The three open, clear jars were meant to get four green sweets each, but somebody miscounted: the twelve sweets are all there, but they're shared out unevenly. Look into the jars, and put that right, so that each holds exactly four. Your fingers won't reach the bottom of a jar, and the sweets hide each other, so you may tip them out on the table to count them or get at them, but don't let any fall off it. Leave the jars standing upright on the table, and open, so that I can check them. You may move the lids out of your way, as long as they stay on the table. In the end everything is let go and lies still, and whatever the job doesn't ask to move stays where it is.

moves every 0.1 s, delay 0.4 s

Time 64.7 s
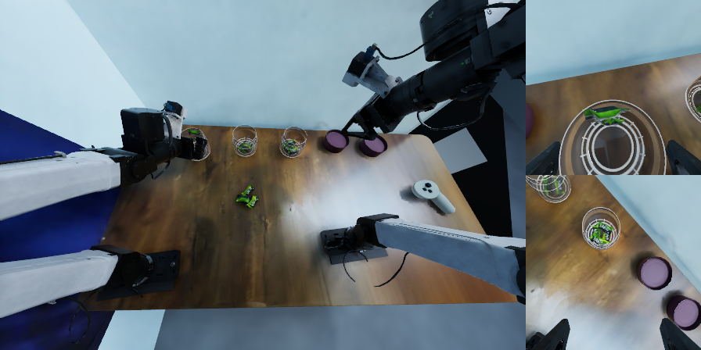C564 R556573323474591533559487580078 L447612337516565574598500479094

R446538484500449494494 L499497504
R447538482500449494492 L499498503
R447538481499448494494 L499499502
R449538479499448493491
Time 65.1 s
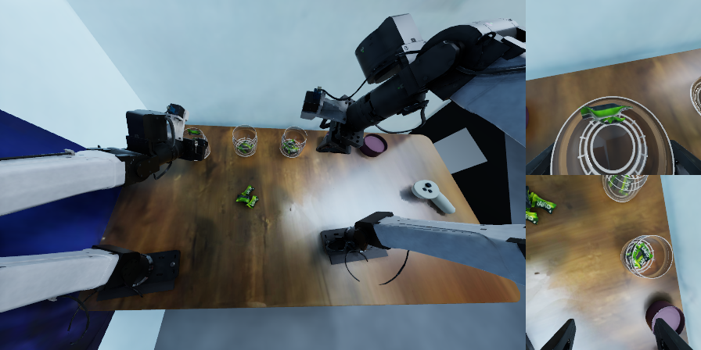C564 R538584318468593518510484598068 L447612338516564575598500479094

R451536479498448493494
R452532481498448494492 L500502499
R455531481498449494494 L500502499
R462528482497456494493 L500502499
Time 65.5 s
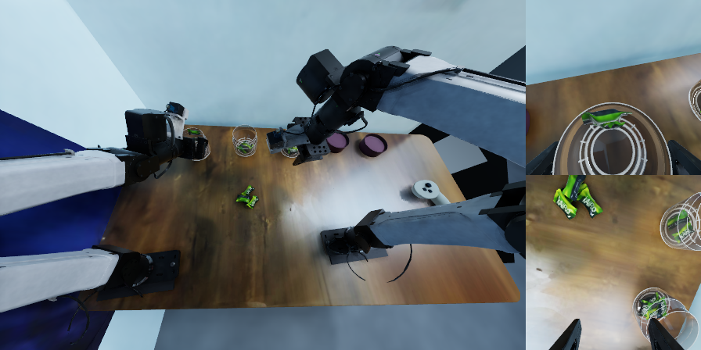C564 R522598312473596499458489590057 L447611338516563576598500479094

R469525482497463493500 L499502499
R479517486497477494500
R486512489497487494500
R497507491497494495500
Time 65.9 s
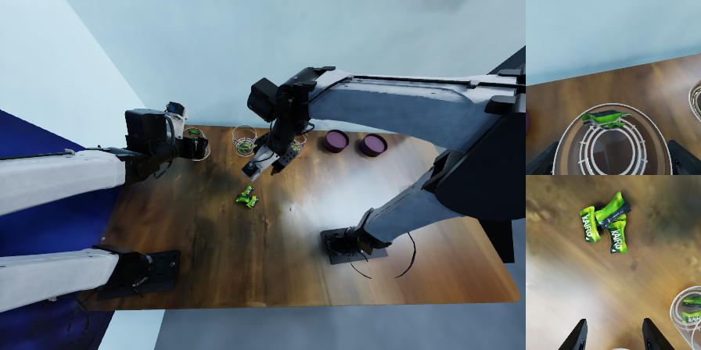C564 R504609308483598486419494558048 L447611338516563576598500479094

R503504493497497495500
R507503493497498495500
R508502493497498495500
R507502493497498495500
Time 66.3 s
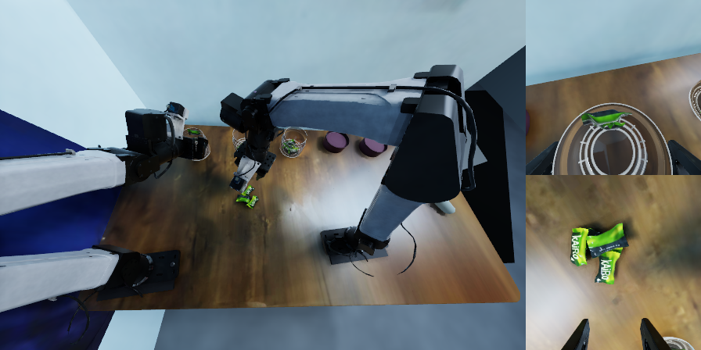C564 R496614306487598484409495542046 L447611338516563576598501479094

R507502493497498495500
R506502494497499496500
R505502495498499497500
R503501497
R501500498
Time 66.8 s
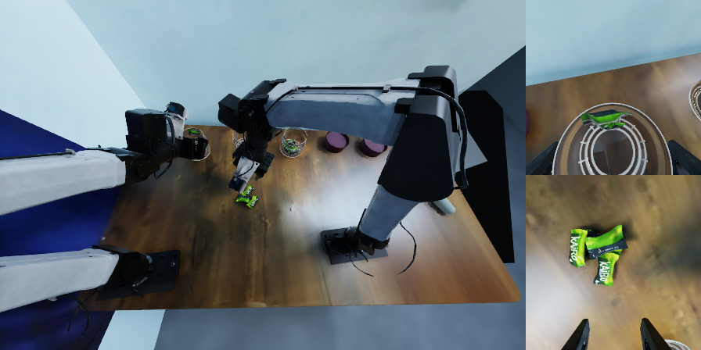C564 R496614305489598483409497541046 L447611338516563576598501479094

hold
hold
hold
hold
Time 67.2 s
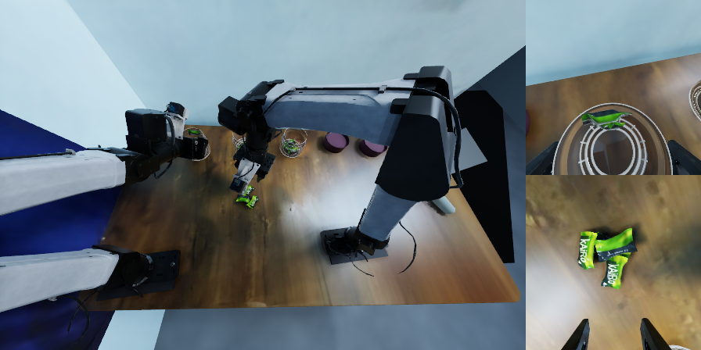C564 R498615304492598481408500540046 L447611338516563576598501479094

R490515499502502504500 L500501499500500500466
R481529498504503507500 L500501499500500500466
R484539494503502506500 L500501499500500500480
R489541494502501504500 L500501499500500499480
R494534497501502502500 L500491498503500499480
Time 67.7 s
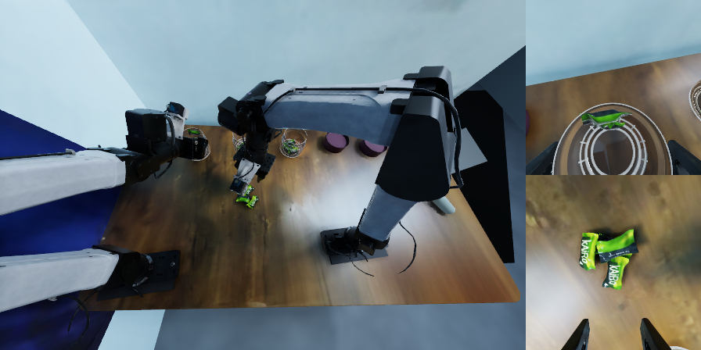C564 R497615304491598481408499540046 L447611339516563576598501479080

R498527498500502501500 L499480498506500498490
R500519497500502500500 L501455502523500494490
R502515496499501499500 L503431509541500490490
R504516495 L503427507549501488490
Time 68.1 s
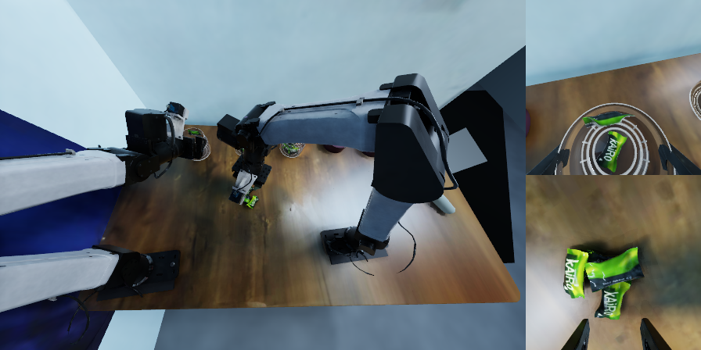C564 R495627301490598482408498539046 L447611338516562576598501479080

R505517495 L502425505552500488490
R506517494498501498461 L500461498532500492490
R506517494498501498461 L500497493513501497490
R500516497499501500481 L499504496504500499490
